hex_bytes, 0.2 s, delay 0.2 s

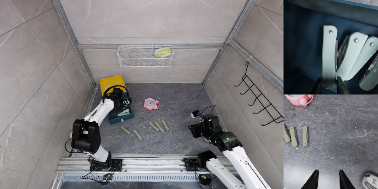R 323 707 324, -16 77 62, 97 0 26, 33. L -190 745 485, -10 94 34, 53 34 -78, 22. Camera 875, -1 76 65, 100 1 0

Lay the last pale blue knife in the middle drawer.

800800800800800800A437FD7FD801800800800DD0
